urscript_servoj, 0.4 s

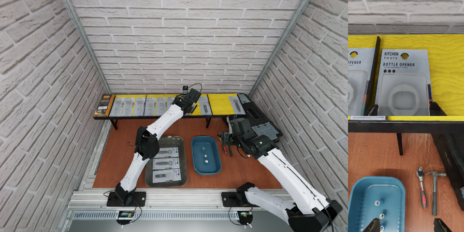R joints 25 58 60 -52 15 16, 268 -227 237, 66 3 -75, 6 -100 1, 60. L joints -40 134 137 -52 -32 -31, 508 -7 223, 76 4 -65, 3 -100 -3, 50. Camera -124 61 886, 63 -1 -78, 0 -100 1
servoj([0.4358, 1.0125, 1.0485, -0.9163, 0.2547, 0.2801]) # right
rq_move(80) # right
servoj([-0.7048, 2.3448, 2.3904, -0.9056, -0.5525, -0.5359]) # left
rq_move(109) # left

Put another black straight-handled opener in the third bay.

rq_move(82) # right
servoj([-0.6969, 2.3131, 2.3385, -0.8783, -0.5483, -0.5372]) # left
rq_move(116) # left
